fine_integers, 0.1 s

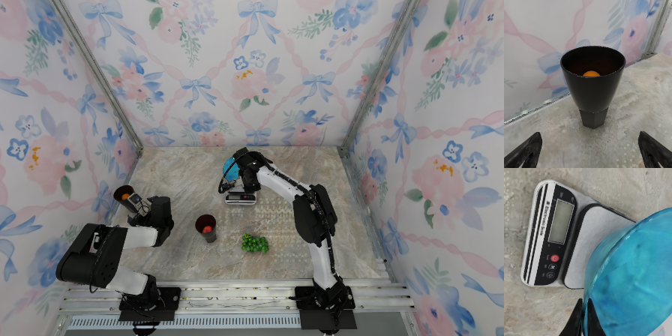R 419 -31 107, 40 14 -90, 85 30 43, 5. L 308 407 92, 53 80 -28, 83 -56 -1, 92. Camera -122 -48 885, 63 -1 -78, -1 -100 0
41880,-3100,10745,16384,23195,5242,540,30786,40670,9181,-18911,-9951,-14100,9202

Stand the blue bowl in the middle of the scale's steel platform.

41618,-3066,10886,16636,23354,5259,0,30785,40670,9182,-18893,-9957,-14098,9238
